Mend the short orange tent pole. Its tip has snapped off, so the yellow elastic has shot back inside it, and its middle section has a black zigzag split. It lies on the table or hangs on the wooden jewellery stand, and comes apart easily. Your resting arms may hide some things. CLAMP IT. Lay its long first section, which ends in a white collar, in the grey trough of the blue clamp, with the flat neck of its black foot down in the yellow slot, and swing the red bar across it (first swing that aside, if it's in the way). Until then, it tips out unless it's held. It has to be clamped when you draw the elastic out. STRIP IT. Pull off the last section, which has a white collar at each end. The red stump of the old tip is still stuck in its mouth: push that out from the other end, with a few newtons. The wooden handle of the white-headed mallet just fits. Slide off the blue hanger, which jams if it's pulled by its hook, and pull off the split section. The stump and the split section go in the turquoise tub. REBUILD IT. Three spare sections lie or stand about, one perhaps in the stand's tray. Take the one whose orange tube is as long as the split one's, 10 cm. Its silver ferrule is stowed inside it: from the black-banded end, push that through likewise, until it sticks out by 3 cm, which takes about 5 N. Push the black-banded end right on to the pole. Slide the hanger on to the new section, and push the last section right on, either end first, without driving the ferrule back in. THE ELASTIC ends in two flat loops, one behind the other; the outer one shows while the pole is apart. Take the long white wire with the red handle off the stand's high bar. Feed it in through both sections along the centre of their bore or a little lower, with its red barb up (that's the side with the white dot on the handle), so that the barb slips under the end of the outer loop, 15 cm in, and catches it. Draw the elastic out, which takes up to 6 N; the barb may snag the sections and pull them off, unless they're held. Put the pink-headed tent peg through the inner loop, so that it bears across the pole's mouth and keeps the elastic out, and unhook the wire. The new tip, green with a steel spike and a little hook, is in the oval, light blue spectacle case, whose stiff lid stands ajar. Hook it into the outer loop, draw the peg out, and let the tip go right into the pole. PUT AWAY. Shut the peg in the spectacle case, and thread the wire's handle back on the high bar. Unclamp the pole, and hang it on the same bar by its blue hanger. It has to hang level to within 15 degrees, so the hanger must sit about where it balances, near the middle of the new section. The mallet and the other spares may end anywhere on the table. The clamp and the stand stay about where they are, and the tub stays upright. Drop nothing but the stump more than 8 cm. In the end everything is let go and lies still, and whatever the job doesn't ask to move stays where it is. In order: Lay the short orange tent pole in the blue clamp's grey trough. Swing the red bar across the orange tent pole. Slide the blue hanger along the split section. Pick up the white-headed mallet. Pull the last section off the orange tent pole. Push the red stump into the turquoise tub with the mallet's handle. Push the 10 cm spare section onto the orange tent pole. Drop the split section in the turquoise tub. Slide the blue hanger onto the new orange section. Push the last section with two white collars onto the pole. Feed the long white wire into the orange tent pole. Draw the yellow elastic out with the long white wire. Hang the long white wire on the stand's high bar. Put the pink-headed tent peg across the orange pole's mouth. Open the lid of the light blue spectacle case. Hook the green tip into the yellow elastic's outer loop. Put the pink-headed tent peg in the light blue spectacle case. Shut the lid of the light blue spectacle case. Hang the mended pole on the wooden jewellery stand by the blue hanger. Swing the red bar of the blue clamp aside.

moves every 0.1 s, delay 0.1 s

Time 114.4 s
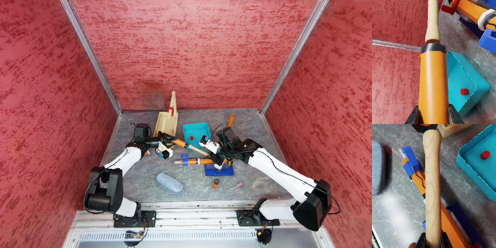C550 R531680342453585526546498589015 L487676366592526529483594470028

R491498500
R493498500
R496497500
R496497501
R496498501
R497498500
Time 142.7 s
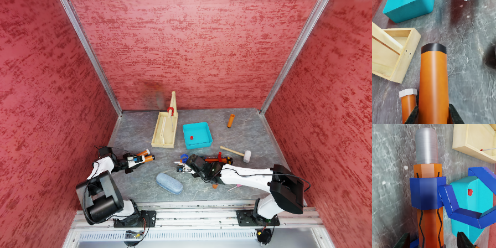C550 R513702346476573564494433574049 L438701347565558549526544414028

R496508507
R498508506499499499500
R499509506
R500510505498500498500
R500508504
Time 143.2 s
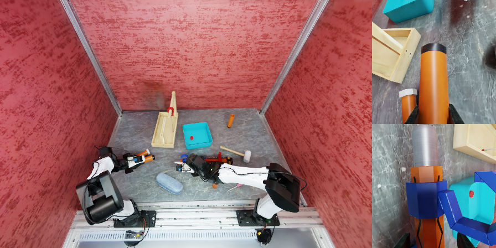C550 R513705348477573564494433574049 L438701347565558549526544414028

R500506503
R499503503
R499503503
R499503502499499500460
R499503502499499500460
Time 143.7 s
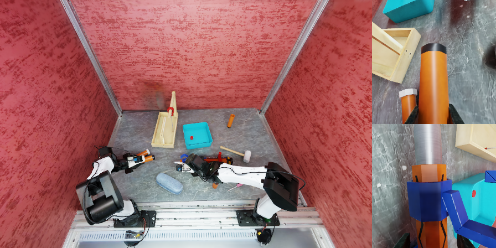C550 R513706348478574564494434574032 L438701347565558549526544414028

R499502502499499500469
R499501502499499500473
R499501503499500500473
R499500503500500500473
R499500503
R499500503
R499500503
R499500503
R499500503
R499500503
R499500503
R499500503
R497498502500499503490
R495496501500499505490
R493494501500499508490
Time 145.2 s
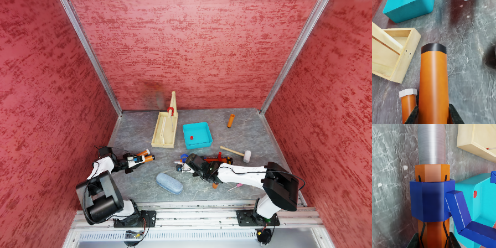C550 R513706348477574563493434575028 L438701347565558549526544414028

R491492500501498510490
R489492500501498509490
R487491499501497508490
R485491499501497507490
R484491498501496506490
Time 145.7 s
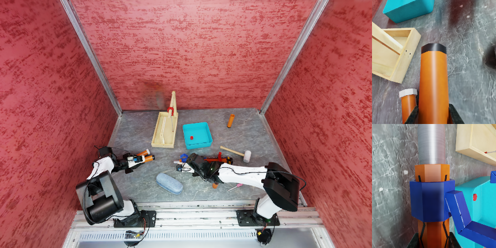C550 R512706348474573562494434575028 L438701347565558549526544414028

R484491498501496506490
R482491499501497505490
R481492499501498503490
R482492500
R483492500501500502490
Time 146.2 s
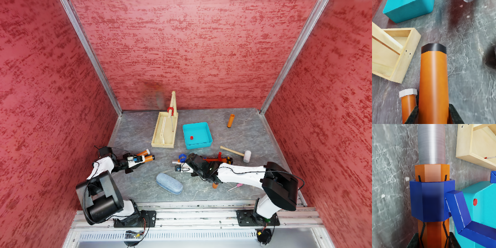C550 R508706347471573561493435575028 L438701347565558549526544414028

R486493501501502501490
R488493501501503501490
R488493501501504502490
R490492500501504503490
R491491499501503504490
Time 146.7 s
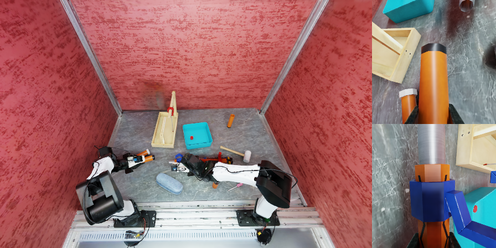C550 R505706348471574561494435576028 L438701347565558549526544414028

R490491498502502504490
R488490498502501503490
R487490498502500503490
R488489499502501503490
R492490500502501503490
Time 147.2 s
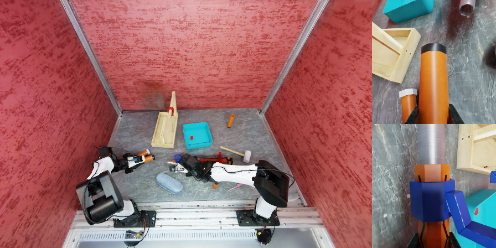C550 R503706347471574561495435576028 L438701347565558549526544414028

R494490500502501503490
R495491500502501503490
R495491499502501502490
R495491500502501502490
R495492500
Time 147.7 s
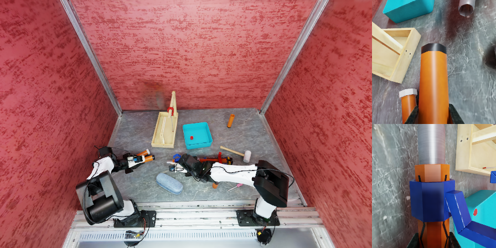C550 R501705347470573562496434575028 L438701347565558549526544414028

R498495501
R500498501
hold
hold
hold
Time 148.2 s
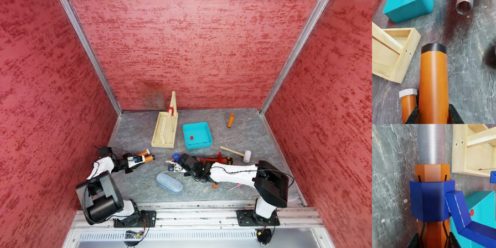C550 R501704347470572563497433575028 L438701347565558549526544414028

R490498500
R480497500
R479484500
R487476499
R501471507495502497490
R510470516491502496490
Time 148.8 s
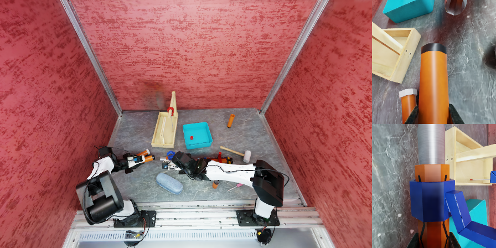C550 R492695348467570563498432574028 L438701347565558549526544414028

R512480515491502496490
R520488520487502496490
R524497518482500494490
R524496520479499495490
R527492519479498497490 L515501499496502500490
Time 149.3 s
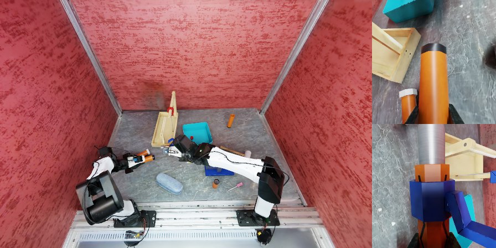C550 R497681360470576558505441581028 L438701347565558549526544414028

R529494512478497497490 L530502498491504501490
R529496506477496498490 L542504498488506502490
R520503499481495497490 L531503498490503503490
R521507494480496498490 L528503499490500503490
R523509492479496499490 L530504500488500504490
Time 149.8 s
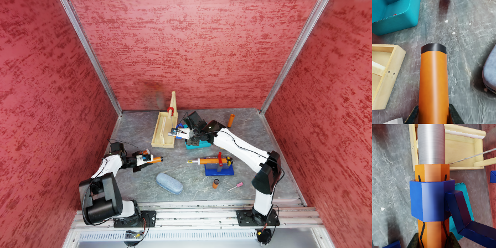C550 R507673369470584545509455589028 L451702346569562536518534408028

R525505494478497501490 L538505499487502504490
R520505494483497501490 L526503501491500504490
R518509491482497502490 L524501505491499504490
R516515487480497502490 L528501507490499505490
R516515487478497503490 L538501507489502505490
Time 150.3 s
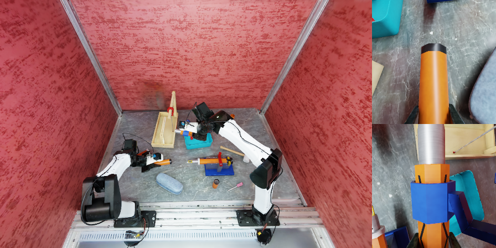C550 R514671370468589531512471595028 L465704344570568521511519402028

R513514489483497503490 L527500507492500504490
R513516487482498503490 L526501508492499504490
R510518484482498504490 L527501508492500504490
R509519483481498504490 L532500508492502504490
R509519485482498504490 L530500507493501503490
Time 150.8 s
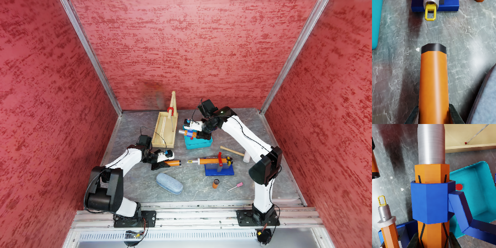C550 R519673369465592518515486598028 L479705344569572506504505400028

R507518487485498503490 L517499506496499503490
R508519486483499504490 L507499506498498503490
R508519484481499505490 L502498507501497502490
R510521483479500505490 L501497507501498502490
R509521483481500504490 L501497507502499502490
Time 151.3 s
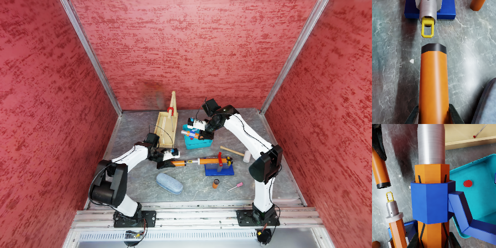C550 R523676369461592509518498598028 L483706344569572502504499400028

R507519482482499504490 L501497507503499502490
R506516482482499505490 L501498506
R507515483482500506490 L501499504
R508515483481501506490 L500499503
R507515483482501506490 L500499503
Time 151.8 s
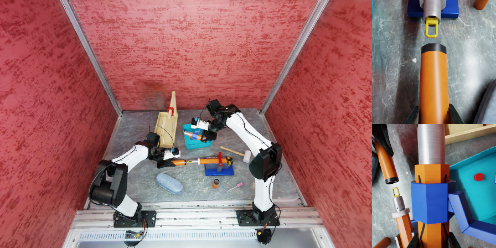C550 R526678367458591500521510597028 L483706345567574503505500400028

R503513483484500505490 L500499502
R501512484486499504490
R499511485488498503490
R500510486489498502490
R500509487490498502490
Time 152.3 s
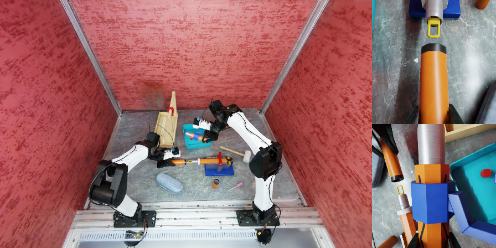C550 R527680366456589495522517596028 L483705346567574504505501400028

R500508487491498502490
R500506489493499502490
R500504492495499502490
R500503495497499501490
hold
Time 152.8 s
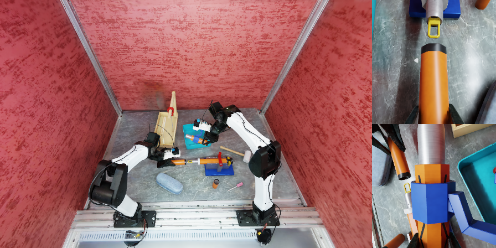C550 R527681363454588488521524595028 L483705346567574504505501400028

hold
hold
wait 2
L500498503500501500490
L500496506500502500490
L505497504
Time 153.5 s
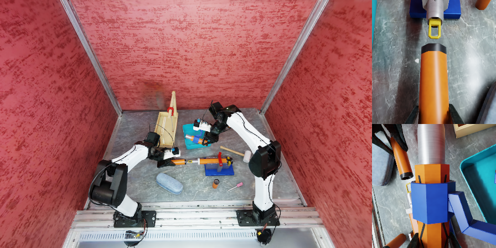C550 R527681363454588487520525595028 L484704347568574505505503400028

L508501499498503500490
L509504494497502500490
L511504495497502500490
L511503496
L511503498
